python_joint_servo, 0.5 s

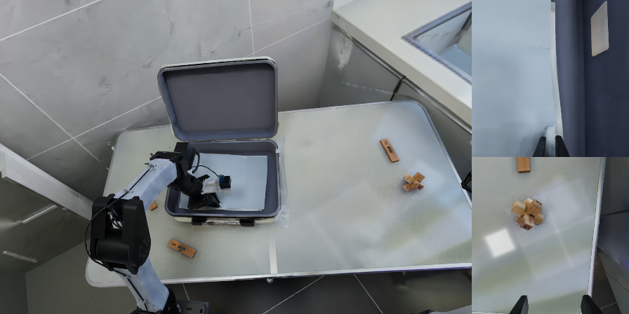R joints -30 98 93 -68 -13 -39, 343 -465 188, 35 6 -93, 18 -98 0, 45. L joints -4 111 76 -61 30 82, 320 206 57, -12 -49 -87, -98 -5 17, 9. Camera 18 -3 874, 50 17 -85, 9 -99 -14
right.servo_j([-0.531, 1.714, 1.619, -1.194, -0.234, -0.683])
right.gripper.move(0.045)
left.servo_j([-0.062, 1.933, 1.328, -1.071, 0.520, 1.435])
left.gripper.move(0.009)

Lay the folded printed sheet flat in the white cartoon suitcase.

left.servo_j([-0.080, 2.007, 1.381, -1.123, 0.482, 1.413])
left.gripper.move(0.000)
